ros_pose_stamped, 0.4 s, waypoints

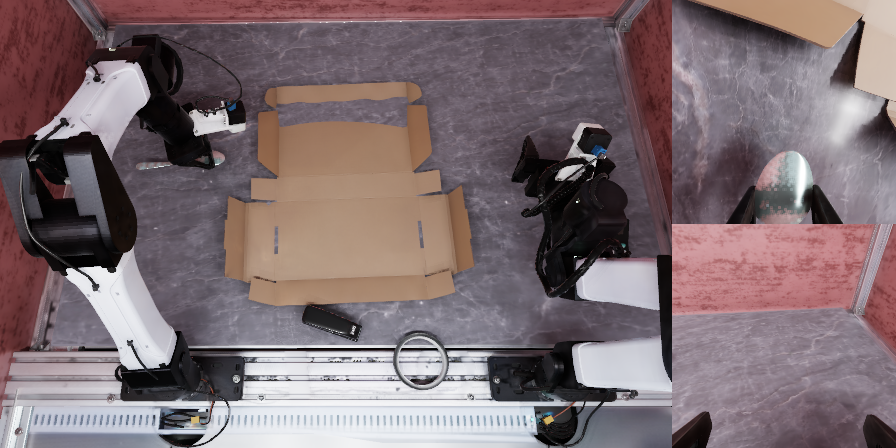R 375 -328 119, 97 -11 -21, -12 -99 0, 94. L 395 294 53, -4 -21 -98, -94 -33 11, 35. Camera 19 38 786, 31 1 -95, 0 -100 -2
right_pose: {position: {x: 0.3755, y: -0.3278, z: 0.1186}, orientation: {x: 0.776, y: -0.047, z: 0.628, w: 0.035}}
right_gripper: {position: 0.0936}
left_pose: {position: {x: 0.3947, y: 0.2936, z: 0.0535}, orientation: {x: 0.815, y: -0.569, z: 0.043, w: 0.101}}
left_gripper: {position: 0.0346}

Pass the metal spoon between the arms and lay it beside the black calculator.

right_pose: {position: {x: 0.3755, y: -0.3278, z: 0.1187}, orientation: {x: 0.776, y: -0.047, z: 0.628, w: 0.035}}
left_pose: {position: {x: 0.4100, y: 0.2430, z: 0.0978}, orientation: {x: 0.915, y: -0.383, z: 0.106, w: 0.075}}
left_gripper: {position: 0.0000}
